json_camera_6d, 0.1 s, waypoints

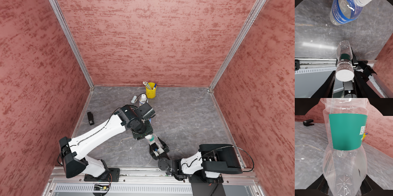R 46 276 784, -41 -57 71, 83 -56 2, 57. L 0 203 686, 33 56 76, 89 -44 -7, 39. Camera 875, 2 -64 -77
{"right": {"position": [0.046, 0.276, 0.784], "rotation": [-0.384, -0.598, -0.704, 0.829, -0.559, 0.023], "gripper": 0.057}, "left": {"position": [0.000, 0.203, 0.686], "rotation": [-0.297, -0.703, 0.647, 0.895, -0.441, -0.069], "gripper": 0.039}}

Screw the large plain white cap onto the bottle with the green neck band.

{"right": {"position": [0.046, 0.276, 0.784], "rotation": [-0.374, -0.600, -0.707, 0.829, -0.558, 0.035], "gripper": 0.016}, "left": {"position": [0.001, 0.206, 0.688], "rotation": [0.182, -0.821, 0.541, 0.928, -0.038, -0.370], "gripper": 0.000}}
